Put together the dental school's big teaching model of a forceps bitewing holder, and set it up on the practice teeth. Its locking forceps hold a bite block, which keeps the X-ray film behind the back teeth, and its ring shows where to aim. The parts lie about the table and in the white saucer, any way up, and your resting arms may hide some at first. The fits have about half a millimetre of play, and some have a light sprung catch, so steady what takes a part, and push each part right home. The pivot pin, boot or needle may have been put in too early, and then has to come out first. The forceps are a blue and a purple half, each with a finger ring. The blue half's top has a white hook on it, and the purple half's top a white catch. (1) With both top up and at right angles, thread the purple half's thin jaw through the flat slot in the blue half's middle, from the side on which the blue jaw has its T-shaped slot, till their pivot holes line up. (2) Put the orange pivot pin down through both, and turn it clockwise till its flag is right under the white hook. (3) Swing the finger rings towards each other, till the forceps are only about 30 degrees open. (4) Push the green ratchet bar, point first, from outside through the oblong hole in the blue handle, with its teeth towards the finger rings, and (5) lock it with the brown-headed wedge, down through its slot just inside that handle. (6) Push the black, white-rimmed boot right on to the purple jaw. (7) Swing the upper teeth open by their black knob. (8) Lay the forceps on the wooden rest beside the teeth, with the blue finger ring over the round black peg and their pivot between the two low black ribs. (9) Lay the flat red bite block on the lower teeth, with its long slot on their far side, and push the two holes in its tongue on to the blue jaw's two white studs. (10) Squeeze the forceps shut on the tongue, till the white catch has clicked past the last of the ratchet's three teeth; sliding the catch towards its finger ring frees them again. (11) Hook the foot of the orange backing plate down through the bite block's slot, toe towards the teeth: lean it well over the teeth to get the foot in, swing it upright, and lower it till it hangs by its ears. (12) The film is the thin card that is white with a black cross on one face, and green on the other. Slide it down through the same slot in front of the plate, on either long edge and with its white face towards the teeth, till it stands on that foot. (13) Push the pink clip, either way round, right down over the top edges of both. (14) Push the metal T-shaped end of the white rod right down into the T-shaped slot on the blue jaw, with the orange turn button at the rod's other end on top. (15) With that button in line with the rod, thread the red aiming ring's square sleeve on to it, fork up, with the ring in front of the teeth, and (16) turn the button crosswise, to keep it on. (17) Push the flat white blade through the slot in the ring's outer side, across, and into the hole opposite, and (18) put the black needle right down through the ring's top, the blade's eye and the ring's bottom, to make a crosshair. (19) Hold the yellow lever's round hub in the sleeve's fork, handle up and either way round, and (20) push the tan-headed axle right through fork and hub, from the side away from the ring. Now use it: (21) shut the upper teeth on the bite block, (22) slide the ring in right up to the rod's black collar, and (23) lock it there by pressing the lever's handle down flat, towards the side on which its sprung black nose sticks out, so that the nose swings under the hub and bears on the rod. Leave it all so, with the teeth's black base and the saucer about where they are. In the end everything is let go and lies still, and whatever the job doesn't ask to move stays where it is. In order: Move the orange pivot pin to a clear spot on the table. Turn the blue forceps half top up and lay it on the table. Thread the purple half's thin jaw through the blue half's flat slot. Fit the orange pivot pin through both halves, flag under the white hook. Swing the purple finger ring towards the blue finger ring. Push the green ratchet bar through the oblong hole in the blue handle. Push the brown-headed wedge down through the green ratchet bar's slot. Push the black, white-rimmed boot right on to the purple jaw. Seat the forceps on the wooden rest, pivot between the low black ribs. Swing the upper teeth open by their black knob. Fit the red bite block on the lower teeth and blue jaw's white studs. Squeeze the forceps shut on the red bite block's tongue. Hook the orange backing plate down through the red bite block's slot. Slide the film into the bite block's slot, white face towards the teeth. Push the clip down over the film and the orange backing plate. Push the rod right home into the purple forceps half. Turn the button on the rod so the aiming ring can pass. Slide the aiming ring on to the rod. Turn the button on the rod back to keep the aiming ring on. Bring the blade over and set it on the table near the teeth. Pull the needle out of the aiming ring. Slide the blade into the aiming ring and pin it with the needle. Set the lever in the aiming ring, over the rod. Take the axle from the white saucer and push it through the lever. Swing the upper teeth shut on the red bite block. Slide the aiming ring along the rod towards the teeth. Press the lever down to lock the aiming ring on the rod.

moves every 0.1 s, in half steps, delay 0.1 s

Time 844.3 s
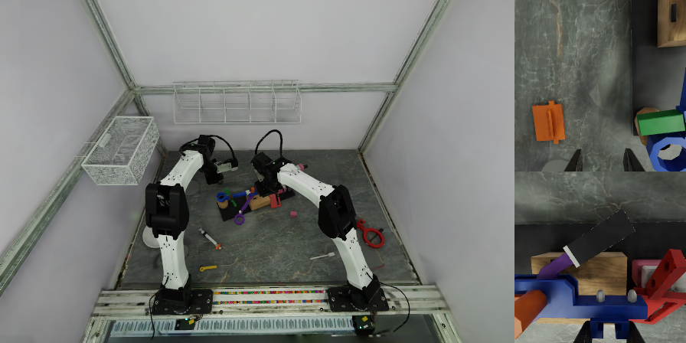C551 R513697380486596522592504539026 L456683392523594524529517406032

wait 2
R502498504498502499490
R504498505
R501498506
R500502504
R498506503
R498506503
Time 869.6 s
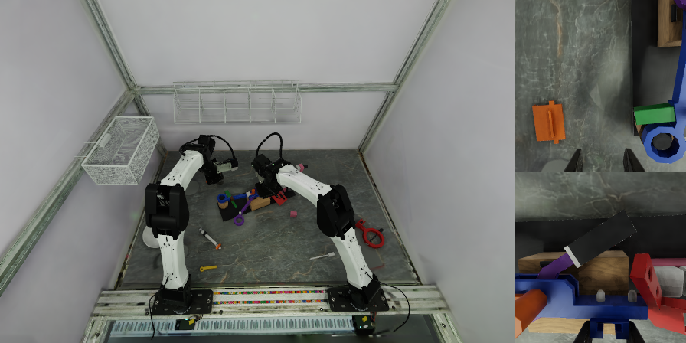C551 R513700379486597520593506537026 L456683392523594524529517406032

R498492506
R498492506
R498492506
R498492506
R497494505
R497494505
R497494505
R497494505
R497494505
R497494505
R498494503
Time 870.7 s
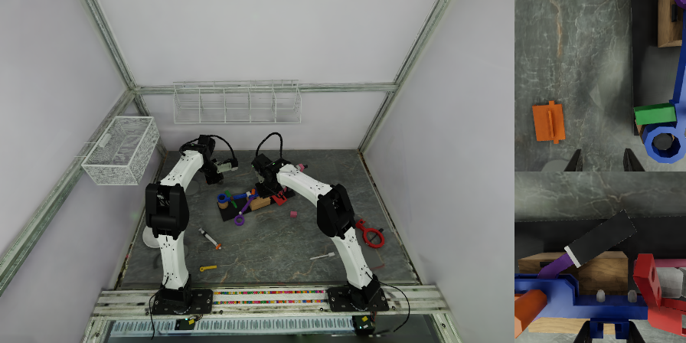C551 R513700380486597520592506538026 L456683392523594524529517406032

R498496503
R496496502
R496496502
R502502501502500497490
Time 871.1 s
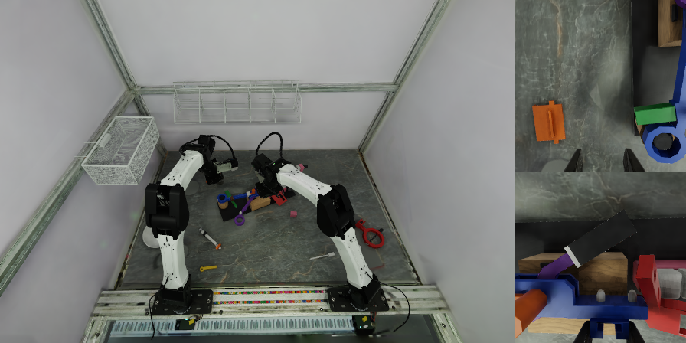C551 R513700380486597520592505538026 L456683392523594524529517406032

R507508497502500494490
R507508497
R508514495500500493490
R509520494498500492490
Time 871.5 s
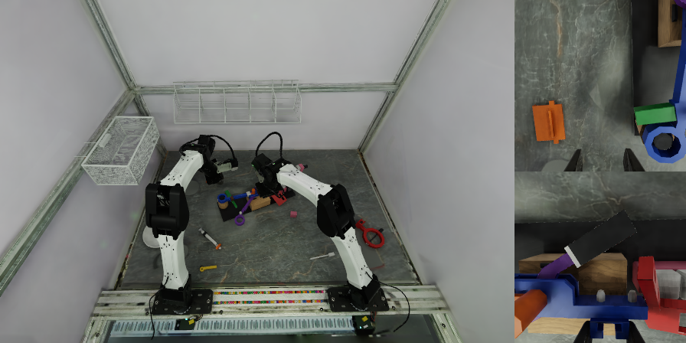C551 R513700380486597520592505539026 L456683392523594524529517406032

R509522494498500492490
R509524494498500492490
R509528494498500492490
R509530494498500492490
R510532492498500492490
R513534491498502492490
R514534490497502491490
R515532488495502492490
R516532489495502492490
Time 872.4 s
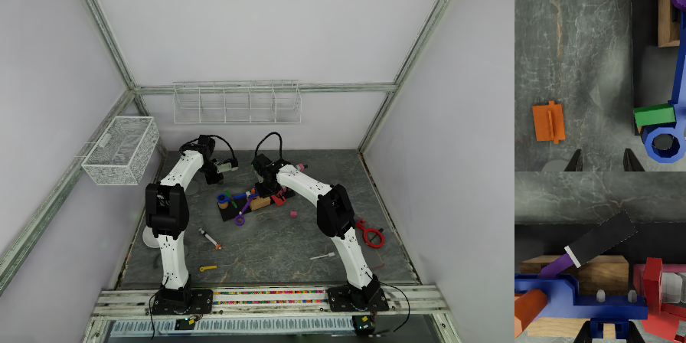C551 R513700380486597521592505540026 L456683392523594524529517406032

R515532488495502492490
R515532488495502492490
R516532489494502491490
R515530488494502491490
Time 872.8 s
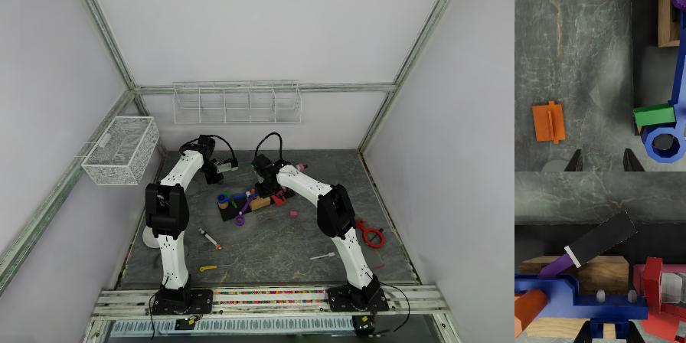C551 R513700380486597522592504540026 L456683392523594524529517406032

R515530488494502491490
R515530488494502491490
R515530488494502491490
R515530488494502491490
R515530488494502491490
R516530489494502491490
R515530488494502491490
R519524489492502490490
R522518488491504492490
R521520490493504493490
R520522491493504493490
R520526491493504493490
R520528491493504493490
R518530490493504493490
R518532490493504493490
R518534490491504492490
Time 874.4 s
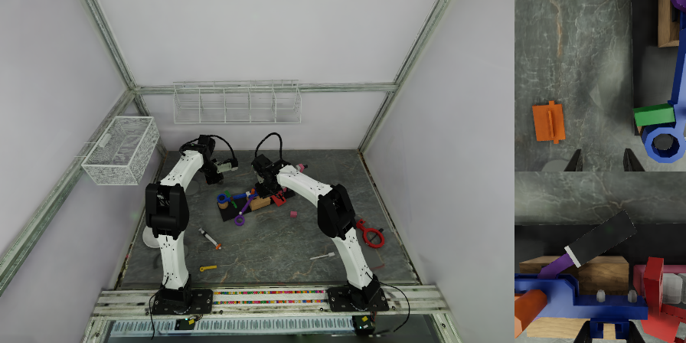C551 R513701380486596522592504540026 L456683392523594524529517406032

R518538490491504492490
R518536490491504492490
R518536490491504492490
R518536490491504492490
R518536490491504492490
R518536490491504492490
R518536490491504492490
R519536489491504492490
R519536489491504492490
R519538489491504492490
R518536490491504492490
R518536490491504492490
R518536490491504492490
R519536489491504492490
R500500500500500500490
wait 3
R504494493497502498490
R510488488492502497490
R507478493494504498490
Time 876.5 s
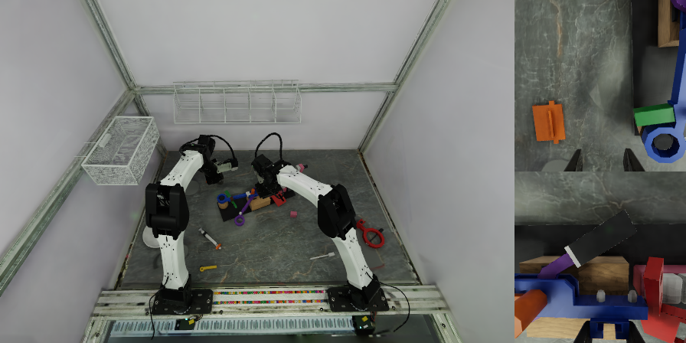C551 R513700380486596522592504540026 L456683392523594524529517406032

R501470498496504502490
R498472499
R498474499
R498476499
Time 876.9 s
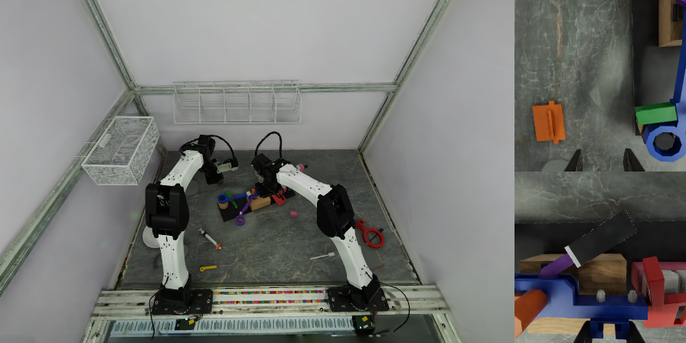C551 R513700380487597521592503539026 L456683392523594524529517406032

R497476501
R497476501
R496478502
R495482504501502506490
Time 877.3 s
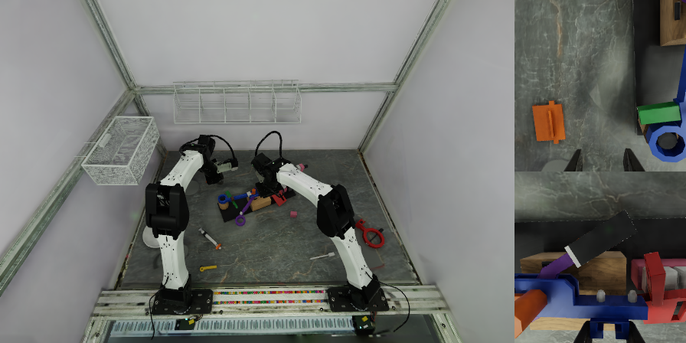C551 R514699379488597519592503539026 L456683392523594524529517406032

R494484506503502507490
R493488507504502505490
R490490508504502505490
R490490508505500503490
